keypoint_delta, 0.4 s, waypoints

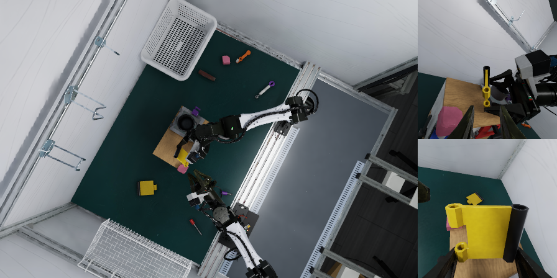R -95 1123 -1, -72 52 -46, -67 -37 65, 72. L -62 1099 -94, -60 -15 78, 73 -50 46, 34. Camera 1378, 0 100 4, 100 0 0

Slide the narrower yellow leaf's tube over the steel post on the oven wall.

R498498500470482527525510474 L486492518505489500497493497
